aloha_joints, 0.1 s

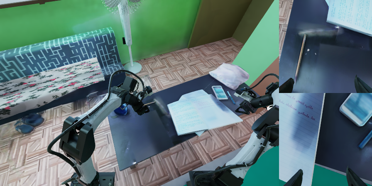R joints -42 134 122 -77 -22 -81, 385 -570 84, 28 27 -92, 64 -77 -3, 66. L joints -27 107 89 -43 25 29, 379 39 151, 22 -57 -79, -89 -44 7, 92. Camera -40 50 802, 62 2 -79, -1 -100 -3
[-0.468, 1.862, 1.553, -0.750, 0.429, 0.505, 1.00, -0.733, 2.337, 2.132, -1.344, -0.389, -1.414, 0.72]

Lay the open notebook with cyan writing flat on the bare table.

[-0.513, 2.011, 1.714, -0.747, 0.527, 0.619, 1.00, -0.772, 2.279, 2.098, -1.392, -0.385, -1.578, 0.71]
